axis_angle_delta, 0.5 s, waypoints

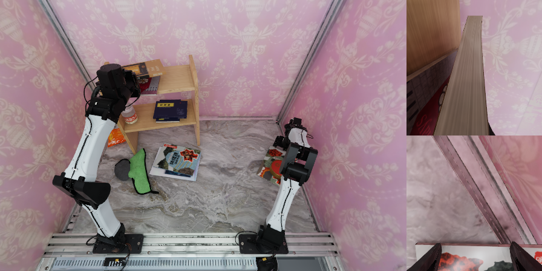R 484 -528 21, 24 -15 -96, -51 -86 1, 77. L 521 229 488, 99 3 -16, 16 6 99, 15. Camera -123 -57 885, 64 0 -77, 0 -100 0

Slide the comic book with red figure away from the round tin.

right position: 0.8 -1.0 0.2; rotation: -0.67 -0.61 -0.42 3.7; gripper: 7.6
left position: 0.0 -2.2 -1.2; rotation: 0.77 0.09 -0.64 7.3; gripper: 3.0
